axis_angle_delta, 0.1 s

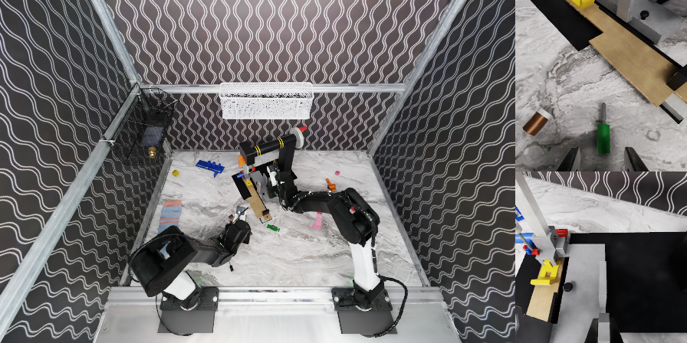R 473 7 76, 77 38 -51, 43 -90 -1, 6. L 278 131 36, 78 -17 -60, -21 -98 0, 36. Camera -125 62 900, 63 0 -78, 0 -100 0

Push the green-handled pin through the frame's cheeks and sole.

right position: 0.1 0.1 1.1; rotation: 0.57 -0.82 -0.03 1.7; gripper: 0.0
left position: 0.8 -0.6 -0.7; rotation: -0.33 -0.32 -0.89 1.7; gripper: 3.6
